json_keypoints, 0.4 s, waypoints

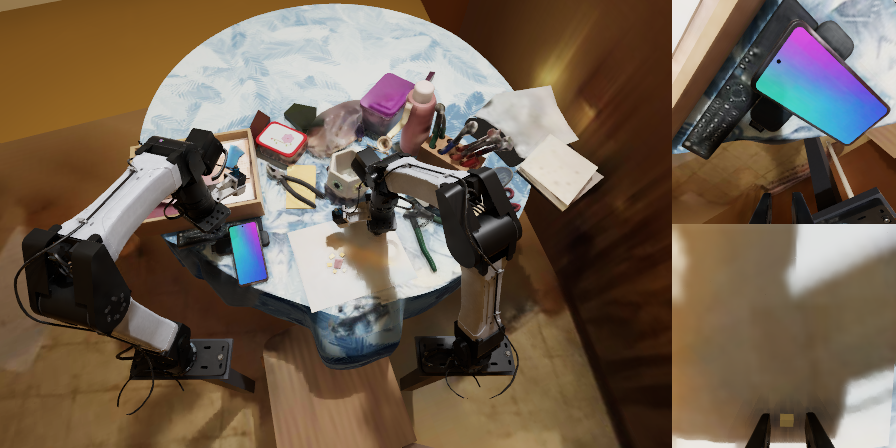R 316 -135 15, -1 0 -100, 100 6 -1, 24. L 255 245 132, -2 1 -100, -61 -79 1, 14. Camera -127 -16 857, 48 -1 -88, -1 -100 1
{"right": {"points": [316.7, -134.5, 134.6, 294.1, -136.3, 14.7, 338.0, -133.5, 14.5]}, "left": {"points": [258.1, 243.7, 251.6, 245.0, 231.2, 131.8, 266.0, 258.5, 131.6]}}

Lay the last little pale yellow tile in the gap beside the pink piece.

{"right": {"points": [315.9, -135.0, 133.8, 305.3, -136.9, 13.9, 325.2, -135.6, 13.8]}, "left": {"points": [257.9, 243.8, 251.4, 245.5, 231.3, 131.5, 265.9, 258.5, 131.4]}}
